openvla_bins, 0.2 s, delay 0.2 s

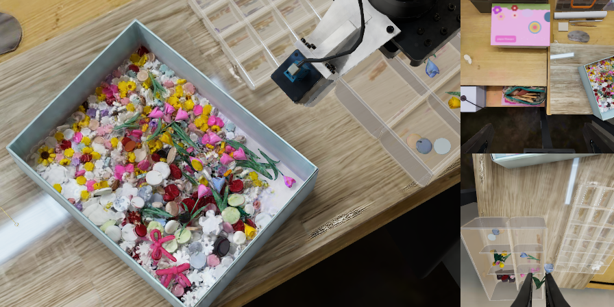R 126 -97 804, 2 27 96, -65 -73 22, 15. L -282 86 532, -24 -9 97, 86 -49 16, 95. Camera 844, 0 -31 -95

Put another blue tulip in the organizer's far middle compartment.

136 130 147 127 129 130 29 128 128 128 128 128 128 255
